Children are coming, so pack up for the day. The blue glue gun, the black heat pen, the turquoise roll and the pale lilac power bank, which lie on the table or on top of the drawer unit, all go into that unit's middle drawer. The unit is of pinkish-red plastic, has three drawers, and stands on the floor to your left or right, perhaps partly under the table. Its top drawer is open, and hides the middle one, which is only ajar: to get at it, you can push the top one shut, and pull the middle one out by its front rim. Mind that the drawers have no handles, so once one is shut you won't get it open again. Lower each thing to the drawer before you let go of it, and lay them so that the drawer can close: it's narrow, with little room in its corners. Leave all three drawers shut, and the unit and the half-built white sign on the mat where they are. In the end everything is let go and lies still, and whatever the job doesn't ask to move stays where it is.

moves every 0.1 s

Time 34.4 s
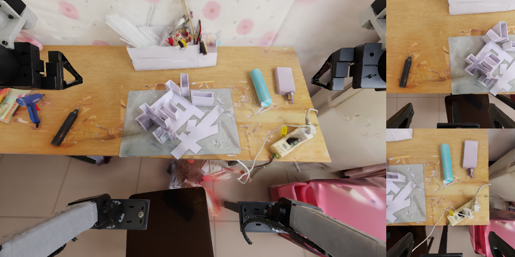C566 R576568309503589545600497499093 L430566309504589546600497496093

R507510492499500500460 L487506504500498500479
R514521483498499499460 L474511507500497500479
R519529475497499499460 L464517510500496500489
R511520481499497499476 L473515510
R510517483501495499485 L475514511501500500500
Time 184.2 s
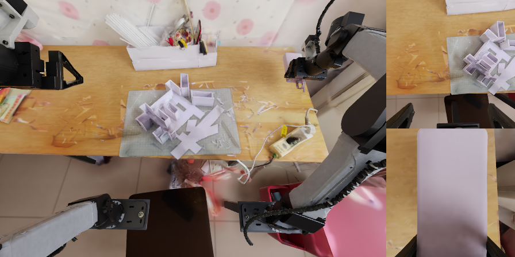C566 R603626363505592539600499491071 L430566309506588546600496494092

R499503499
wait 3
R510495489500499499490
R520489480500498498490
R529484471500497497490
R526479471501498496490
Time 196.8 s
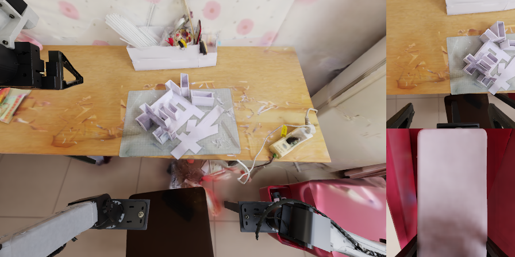C566 R628745222534594503593466514070 L430566309506588546600496494092

R506509501
R505509501
R505509502
R505508502
R505508502
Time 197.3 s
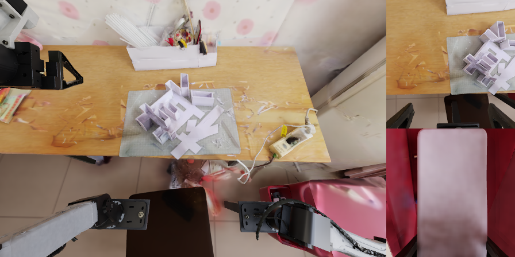C566 R628748222534594503593466514070 L430566309506588546600496494092

R505508501
R505508500
R505509500
R505509501
R505509501
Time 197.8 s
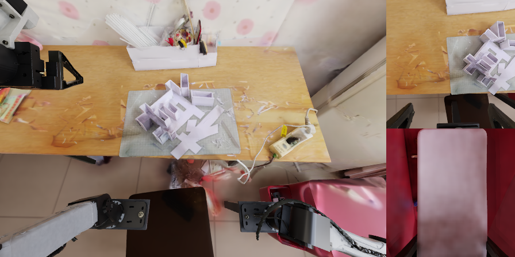C566 R629751222534594503593466514070 L430566309506588546600496494092

R505508501
R505509501
R505508501
R506509501
R505509501
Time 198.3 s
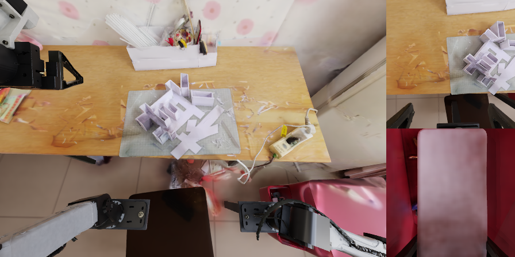C566 R630754222534594503593466514070 L430566309506588546600496494092

R505508501
R504508501
R504509501
R503510501
R501507501
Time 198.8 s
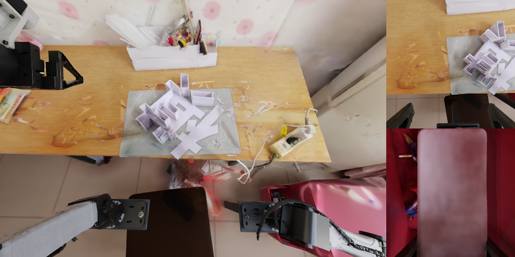C566 R632757222535593503592464514070 L430566309506588546600496494092

R498505501
R497504501
R497504501
R497504501
R497504501
R497503500
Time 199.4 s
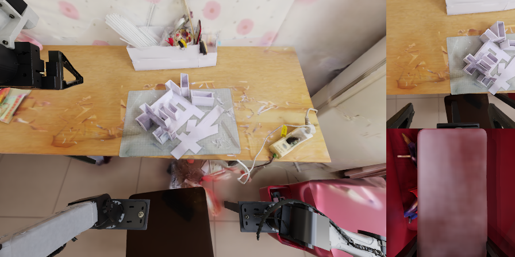C566 R633757223536593503592464514070 L430566309506588546600496494092

R497502500
R497501499
R497501499
R497501498
R497501498
R498501498
R498501498
R498501499
R498501499
R498501499
R498501500
R498501500
R498501499
R498501500
R498501500
R498501500
R498501500
R498501500
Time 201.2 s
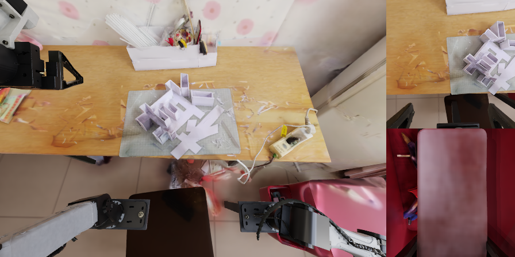C566 R633758223535593503592464514070 L430566309506588546600496494092

R498500500500500500514
R498500500500500500508
R498500500500500500507
R494502501
R494502501
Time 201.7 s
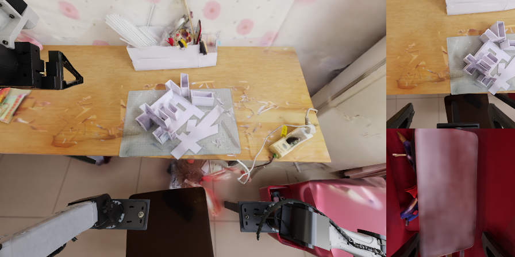C566 R634757223537593503592463514077 L430566309506588546600496494092

R495502501
R495502501
R494502501
R495492501
R495482501
R494468501
R498458501501499502500
R502445500500499502500
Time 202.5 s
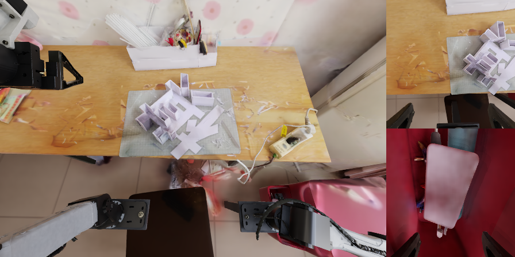C566 R627750224530595502594470514077 L430566309506588546600496494092

R510434498500499501500
R508435501499502504500
R504443505498504508500
R501463507498504508500
R497478508500505508500
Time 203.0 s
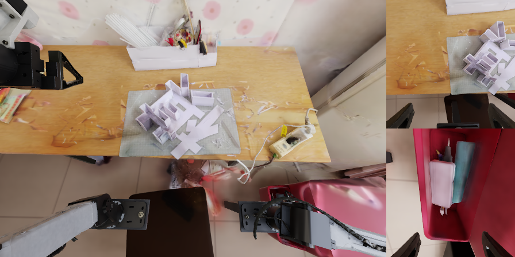C566 R622731225518598499598483514077 L430566309506588546600496494092

R497488505501506506500
R499490505501506505500
R505488505501505502500
R509487505501504501500
R511487505501504500500
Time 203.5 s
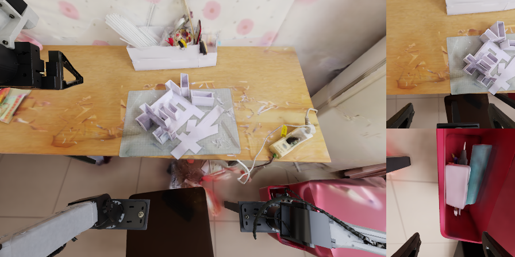C566 R616730227506600497599494509077 L430566309506588546600496494092

R512488504501503500500
R514489503501502498500
R515489502501502497500
R517490502502502496500
R518490502502502495500
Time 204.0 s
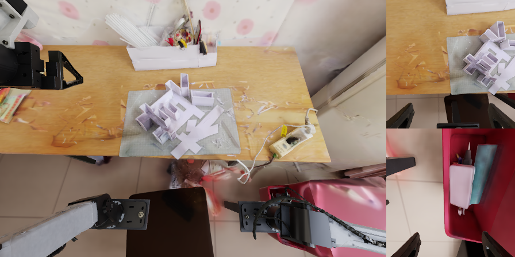C566 R614730227503600497600497508077 L430566309506588546600496494092

R519490502502501495500
R519490502502501495500
R518491502502501495500
R511495504502501496500
R503499504
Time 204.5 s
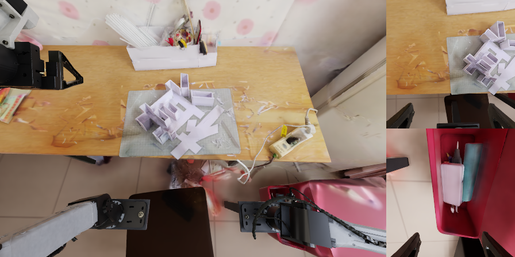C566 R619727227507600497600493507077 L430566309506588546600496494092

R499500503
hold
R502501500
R502501499
hold
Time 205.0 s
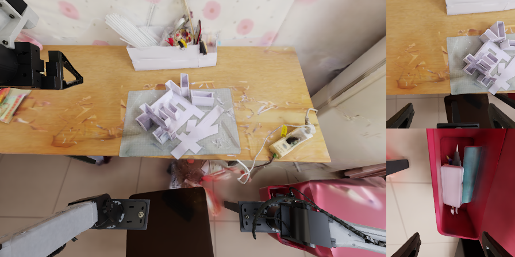C566 R619727228508600498600492506077 L430566309506588546600496494092

hold
hold
hold
hold
R484505499500500504460
R469508498499500508460
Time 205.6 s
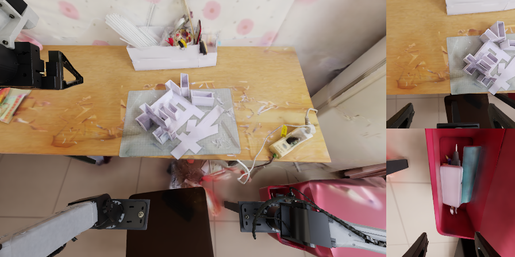C566 R619727228508600498600492506049 L430566309506588546600496494092

R458511498499499511460
R448513497499499513462
R445514495499499514471
R449513495498498513494
R459521496498498511500
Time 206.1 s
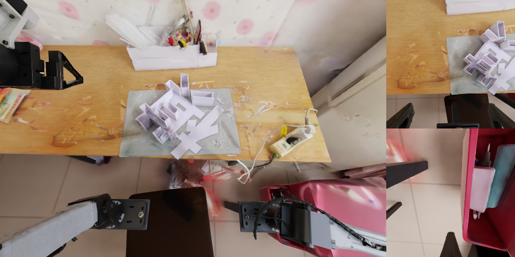C566 R603732227495600499600505505000 L430566309506588546600496494092

R468529497498497509500
R480535497498497506500
R488536496498498504500
R492535497498498503500
R493535497499498503500
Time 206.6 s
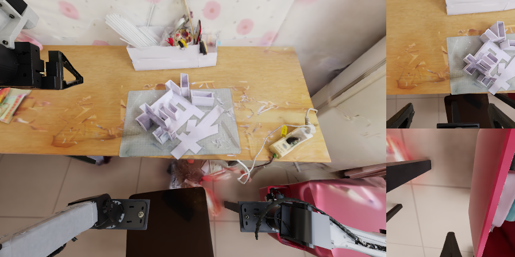C566 R600746227493600498600507506000 L430566309506588546600496494092

R489534499499498504500
R487534500500498505500
R485522500500499506500
R485511500500499506500
R500502501500499501515
